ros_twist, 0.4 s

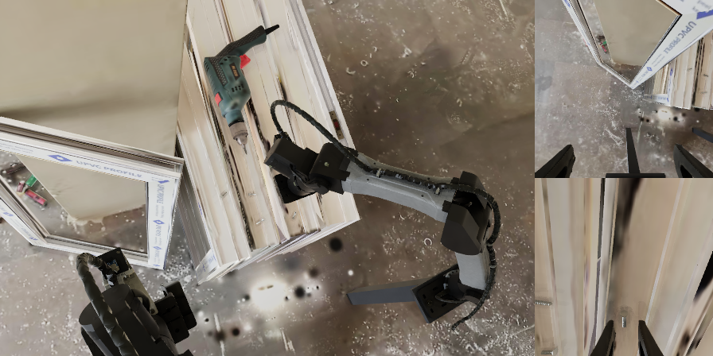R 375 -40 628, 13 -1 -99, -7 -100 0, 22. L 271 352 924, 47 0 -88, 0 -100 0, 88. Camera 242 326 1622, 16 -31 -94, -44 -87 22

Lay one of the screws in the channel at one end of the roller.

right_twist: {linear: {x: 0.001, y: -0.001, z: -0.014}, angular: {x: 0.00, y: 0.00, z: 0.00}}
right_gripper: {position: 0.022}
left_twist: {linear: {x: 0.000, y: 0.000, z: 0.000}, angular: {x: 0.00, y: 0.00, z: 0.00}}
left_gripper: {position: 0.088}
